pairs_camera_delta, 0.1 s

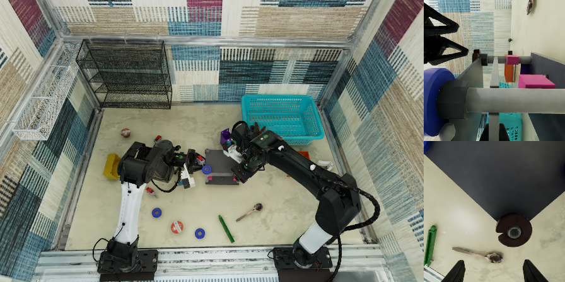R 113 120 931, -14 46 88, 73 -56 41, 55. L -12 95 1032, 99 13 -8, -1 56 83, 6. Camera 982, 1 -57 -82

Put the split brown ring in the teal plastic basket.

R: position x=-4 y=-25 z=-2 rotation rx=+6.0 ry=-4.0 rz=+2.8 grip=+1 | L: position x=-1 y=+3 z=+6 rotation rx=-2.0 ry=-1.1 rz=-0.6 grip=-6
